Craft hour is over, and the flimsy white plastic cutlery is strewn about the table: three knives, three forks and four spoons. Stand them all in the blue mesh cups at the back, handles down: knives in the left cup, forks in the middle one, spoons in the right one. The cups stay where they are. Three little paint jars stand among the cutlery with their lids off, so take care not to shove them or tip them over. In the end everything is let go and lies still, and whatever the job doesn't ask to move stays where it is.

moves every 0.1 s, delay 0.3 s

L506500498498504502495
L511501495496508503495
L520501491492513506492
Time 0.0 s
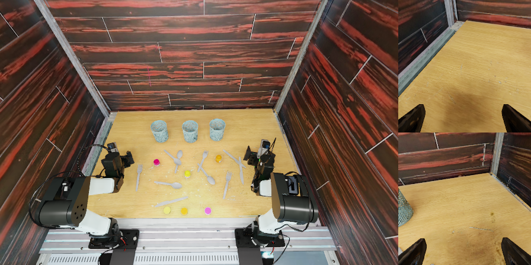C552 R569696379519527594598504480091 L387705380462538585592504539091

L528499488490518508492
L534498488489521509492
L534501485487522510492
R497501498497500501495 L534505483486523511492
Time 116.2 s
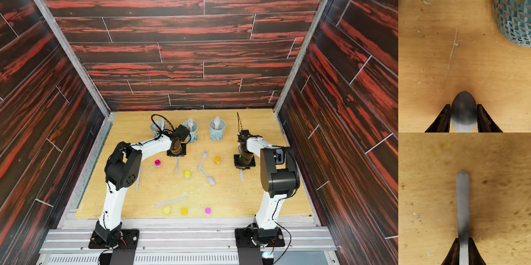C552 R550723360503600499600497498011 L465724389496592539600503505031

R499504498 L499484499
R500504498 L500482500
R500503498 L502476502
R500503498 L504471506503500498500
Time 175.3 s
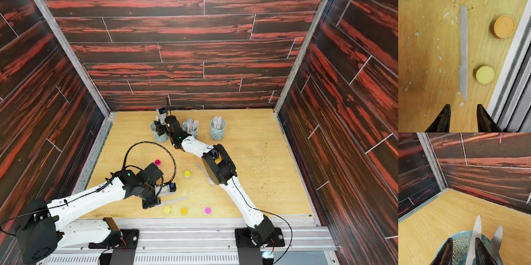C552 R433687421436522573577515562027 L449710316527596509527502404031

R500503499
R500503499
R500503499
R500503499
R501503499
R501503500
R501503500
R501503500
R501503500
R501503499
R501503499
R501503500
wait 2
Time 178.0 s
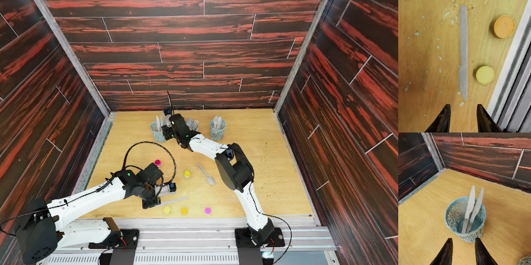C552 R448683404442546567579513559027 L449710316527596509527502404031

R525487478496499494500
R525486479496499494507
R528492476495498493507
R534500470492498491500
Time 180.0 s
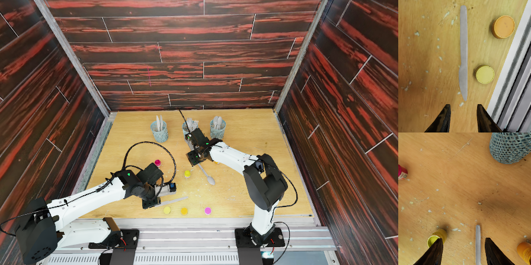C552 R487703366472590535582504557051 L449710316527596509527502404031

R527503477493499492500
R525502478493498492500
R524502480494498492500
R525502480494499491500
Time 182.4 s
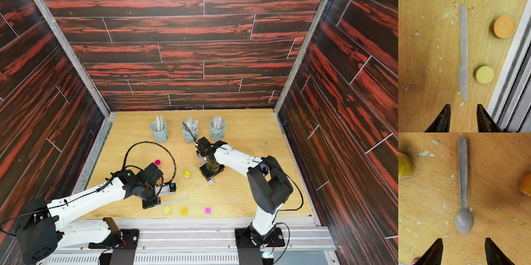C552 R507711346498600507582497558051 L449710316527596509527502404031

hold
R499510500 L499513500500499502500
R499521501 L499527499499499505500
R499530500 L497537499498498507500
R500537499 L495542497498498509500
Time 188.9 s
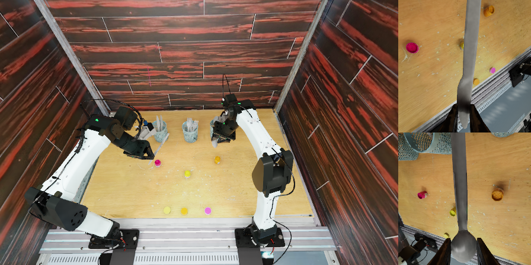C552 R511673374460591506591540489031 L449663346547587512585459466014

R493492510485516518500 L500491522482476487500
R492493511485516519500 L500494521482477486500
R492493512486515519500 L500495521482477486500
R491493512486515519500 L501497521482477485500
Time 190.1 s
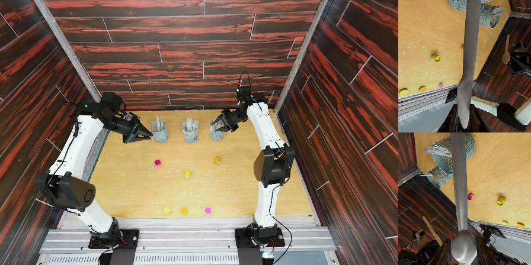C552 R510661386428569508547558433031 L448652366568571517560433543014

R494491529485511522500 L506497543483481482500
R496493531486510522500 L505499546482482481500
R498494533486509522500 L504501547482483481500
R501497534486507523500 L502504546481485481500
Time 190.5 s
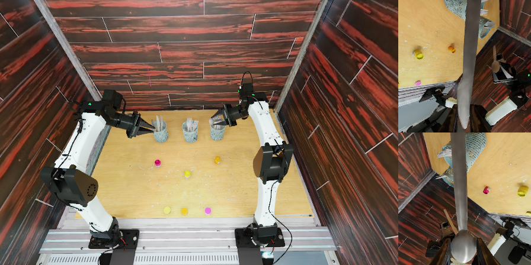C552 R509658393419557511528554421031 L450650375574564520540434563014

R503499534486506523500 L500506545481486481500
R506501532485505523500 L498508542481487480500
R508502530485505523500 L496510538481488480500
R509504525488503521500 L493511535481490480500
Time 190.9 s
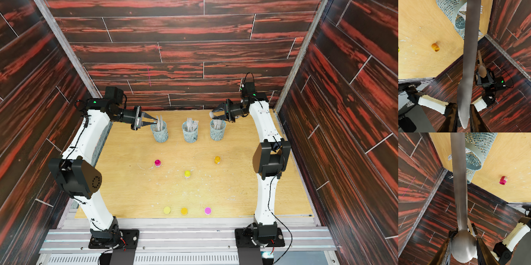C552 R510657402411544514508545411031 L451650388580555522518442579014

R509508520490501519500 L491516532479492480500
R507516514492499515500 L490523529481494482500
R505523510494498511500 L490527525483496485500
R504530504496497508500 L493529518488498489500
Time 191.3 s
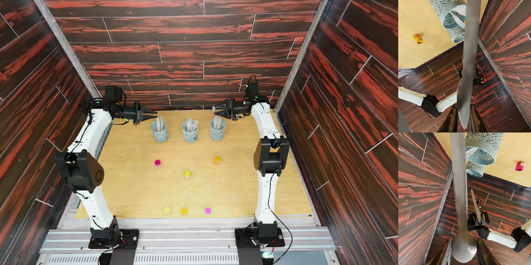C552 R513657411406530517493533406031 L450650398586544525499453588014

R504534500497497506500 L495530513492499493500
R505538498496497505500 L496540505491500495500
R505540498496498504500 L495549500488500497500
R504530499498498504500 L495542500489500497500
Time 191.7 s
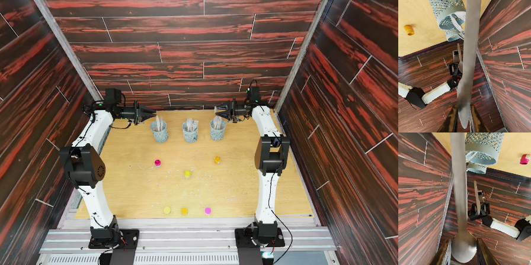C552 R515662413404524516490526404031 L447655404590537524489466593014

R504531499499497504500 L494542504488499498500
R504530501499497504500 L494539506488500498500
R504527500499497504500 L495534506490500498500
R504528500498497504500 L495533508489500498500
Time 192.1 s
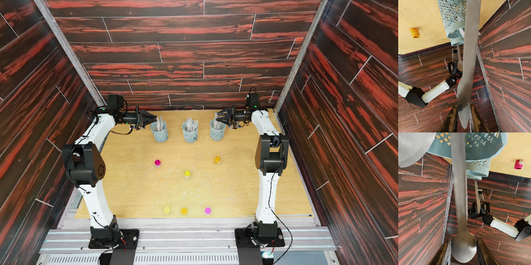C552 R516671412404524515489520403031 L446664404590537521488474596014

R504526500498497504500 L495527509490500498500
R503525499498497504500 L495523510491500498506
R503523499498498504500 L495523508492500498500
R503518499498498504500 L495522506491500498506
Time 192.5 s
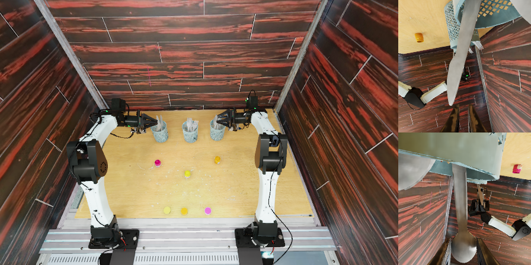C552 R517676413404524515489518402031 L445672405590539519488482598011

R500500500500500500500 L500500500500500500506
R500500500 L500500500500500500500
L500500499500500500506
hold
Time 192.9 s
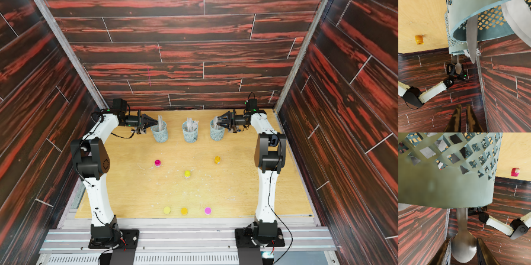C552 R517680413404525514490516402031 L444676408590539517487486598006

L500500499500500500506
hold
L500500499500500500506
hold
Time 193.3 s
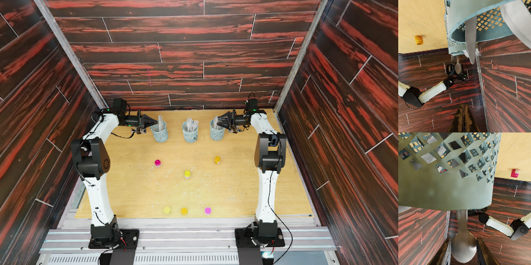C552 R518681413404525515489516402031 L444676408590540517487486598001

L495489497500500500530
L489477496500500500530
R501502500500499502500 L479468491500500500518
R502506499500498503500 L470465487
R503509499500498504500 L466473481
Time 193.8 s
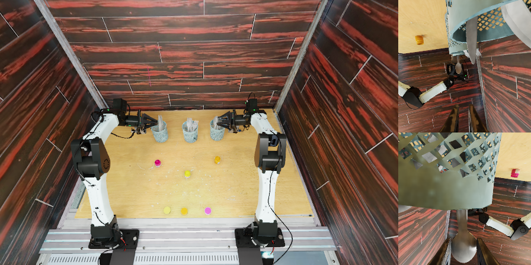C552 R518681413404525515489516402031 L444675408590540517488486598021

R503511499499498503500 L477486482495501498500
R504515500498498503500 L484499477494502497500
R503516500498498503500 L489510475492502497500
R503516499498498503500 L489512474493502497500
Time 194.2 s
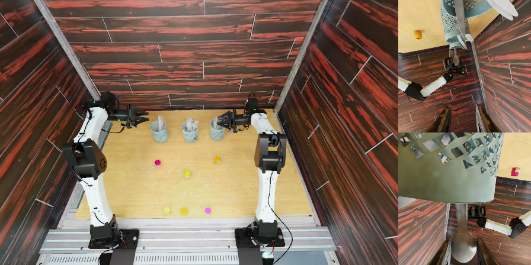C552 R518680413404524514490517402031 L434661406589540521486479597029

R503514498498498503500 L489505475496501497500
R503513499498499503500 L490497480
R502511499498499502514 L493494482
R502510499498499502513 L496496486
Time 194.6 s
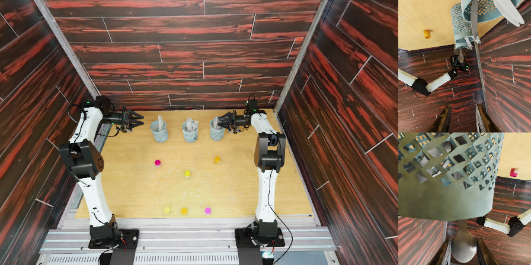C552 R518682413403523513491517402031 L430664400589541518488485598029

R502510499498499502508 L497501487498501497500
R502510499 L496503488497500497500
R502510499 L495503488497500498500
R501509500 L496502488498500498500
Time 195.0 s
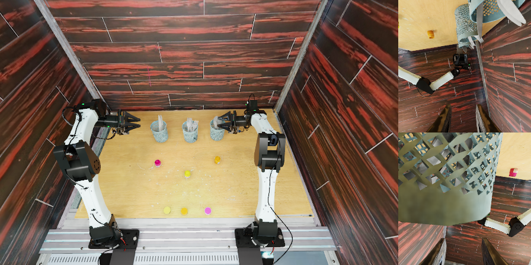C552 R518682413403522512491517402043 L427663396589541518488483598029

R501506500 L497499490
R500502500 L498499492
L499499494498500498500
L499499495497499497500
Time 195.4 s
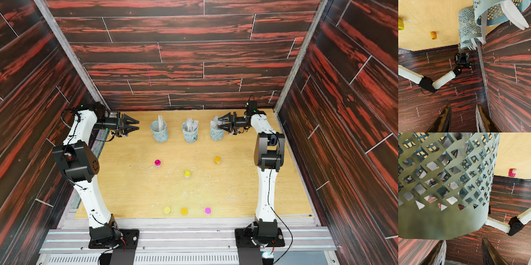C552 R519685413403521512492515402043 L426665393590541518488483598029

L499499495497499497500
L499499496497499497500
L499498497498499498500
L500498498
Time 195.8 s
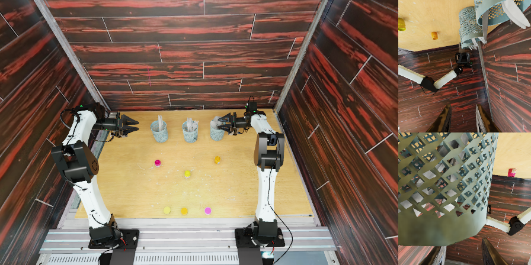C552 R519685413403521511492515401043 L426665392590541517489483598029

L501499498
hold
hold
hold
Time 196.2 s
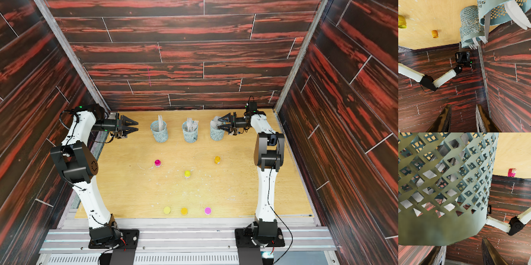C552 R519685413403521511492515401043 L425664392590540518488484598029

hold
R504492500500501500500
R508484500500502500500
R518473497500504500500
R525464494501505500500
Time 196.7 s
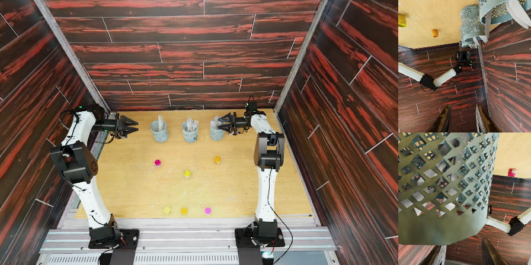C552 R519685413403521511492515401043 L426664391590539517488485598029

R526463490501505500500
R522462488503504499500
R515466487504503499500
R509472488504502500500
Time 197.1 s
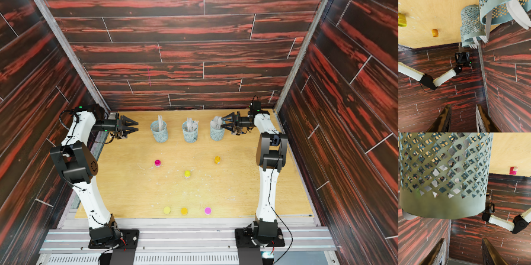C552 R525683413403521515487512401043 L426664391590539517487485598029

R506478489503501500500
R504484490
R504486491
R504485490502501500500
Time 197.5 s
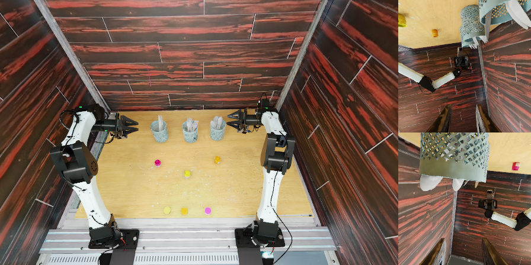C552 R531676411404521519483513402043 L425664391590539518487485598029

R505484490
R506483489503501500500
R505483491504501500500
R502484491
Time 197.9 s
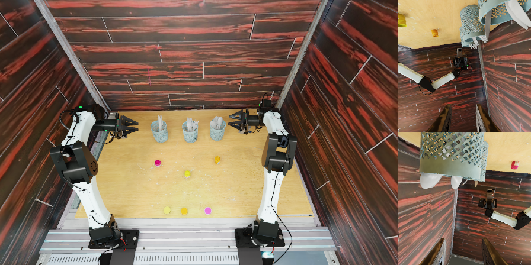C552 R533676410404521520482512402043 L425664391590539518487485598029

R499486492
R498486494
R498487494
R498487494
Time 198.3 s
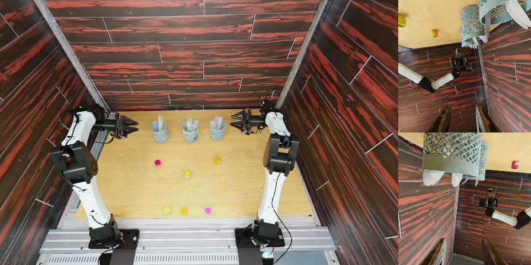C552 R535675409405521521481513403043 L425664391590539518487485598029

R498488495
R499491498
R499497499
R499502500
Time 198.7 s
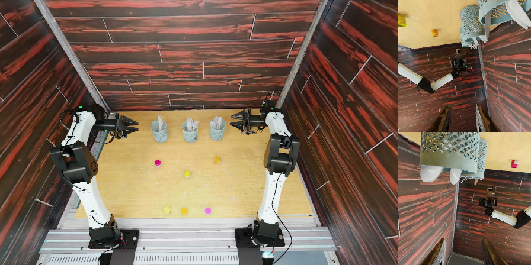C552 R534673408405521522481514403043 L425664391590539518487485598029

R499503500
R499503500
R500502501
R499501500
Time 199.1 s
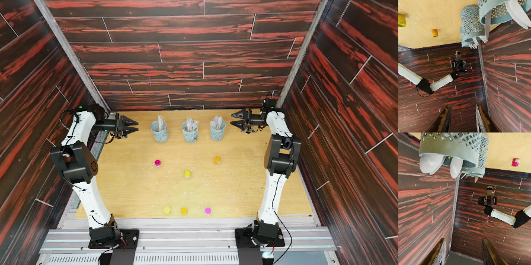C552 R534671407405520522481516403043 L425664391590539518487485598030

R499501500
hold
hold
hold
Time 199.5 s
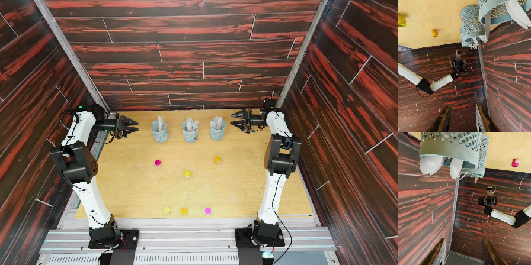C552 R534671407405520522481516403043 L425664391590539518487485598030

hold
hold
hold
hold
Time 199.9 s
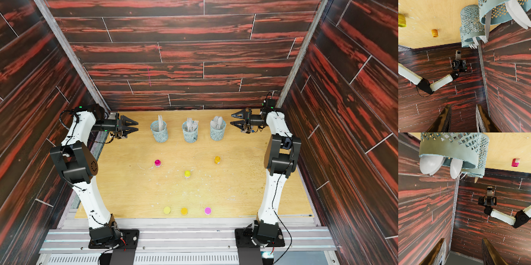C552 R534671407405520522481516403043 L425664391590539518487485598030

hold
hold
hold
hold
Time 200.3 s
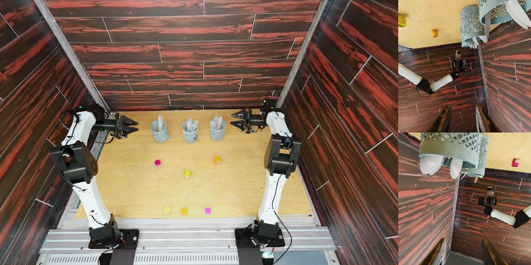C552 R534671407405520522481516403043 L425664391590539518487485598030

done
